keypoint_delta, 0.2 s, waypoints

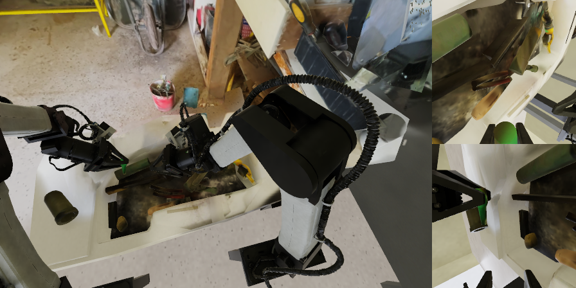R -111 578 225, -82 56 -10, 56 83 2, 27. L -222 607 253, 75 66 5, 64 -75 17, 17. Camera 572, 10 87 48, 99 -11 0

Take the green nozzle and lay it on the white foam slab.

R559450482529553499554542504 L443470507422576484415546483
